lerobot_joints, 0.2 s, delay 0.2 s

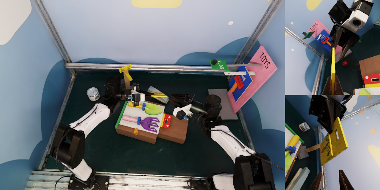R joints 11 80 45 32 -51 -69, 352 -100 276, 46 89 -3, 37 -16 91, 25. L joints -20 96 68 21 64 48, 351 3 298, 7 -100 -7, -74 -1 -67, 6. Camera -100 17 963, 56 4 -83, 4 -100 -1
{"right_j1.pos": 11.3, "right_j2.pos": 79.6, "right_j3.pos": 44.7, "right_j4.pos": 31.7, "right_j5.pos": -51.3, "right_j6.pos": -69.1, "right_grip.pos": 26, "left_j1.pos": -20.2, "left_j2.pos": 96.2, "left_j3.pos": 68.5, "left_j4.pos": 21.2, "left_j5.pos": 64.5, "left_j6.pos": 48.1, "left_grip.pos": 6}

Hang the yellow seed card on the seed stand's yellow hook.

{"right_j1.pos": 24.8, "right_j2.pos": 97.2, "right_j3.pos": 42.0, "right_j4.pos": 50.9, "right_j5.pos": -21.7, "right_j6.pos": -82.1, "right_grip.pos": 27, "left_j1.pos": -10.0, "left_j2.pos": 106.5, "left_j3.pos": 54.9, "left_j4.pos": 57.2, "left_j5.pos": 54.9, "left_j6.pos": 4.2, "left_grip.pos": 0}
